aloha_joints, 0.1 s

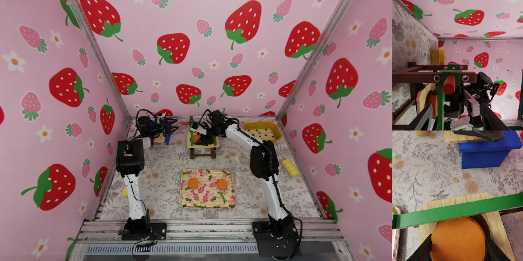R joints 29 134 118 -41 -35 -42, 454 52 124, 12 71 -69, 99 -16 0, 59. L joints 4 130 82 47 76 -89, 522 182 183, 32 -95 0, 0 0 100, 62. Camera -116 63 893, 64 0 -77, -1 -100 0
[0.078, 2.271, 1.429, 0.828, 1.324, -1.557, 0.65, 0.507, 2.341, 2.052, -0.718, -0.607, -0.729, 0.63]

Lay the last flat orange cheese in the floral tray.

[0.069, 2.304, 1.440, 0.825, 1.310, -1.551, 0.65, 0.502, 2.239, 2.018, -0.746, -0.545, -0.638, 0.48]
